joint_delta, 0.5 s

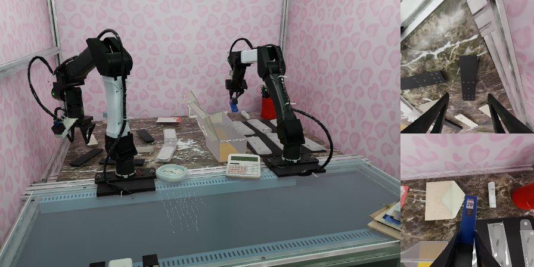R joints 6 129 120 -51 5 9, 556 -252 141, 50 -2 -86, -7 -100 -2, 27. L joints 40 88 61 -63 0 -110, 196 466 90, 0 -1 -100, 50 87 -1, 66. Camera -1050 275 520, 92 -20 -32, -21 -98 0

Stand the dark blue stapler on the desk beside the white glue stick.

R445699692586474426473 L500500500500500500499
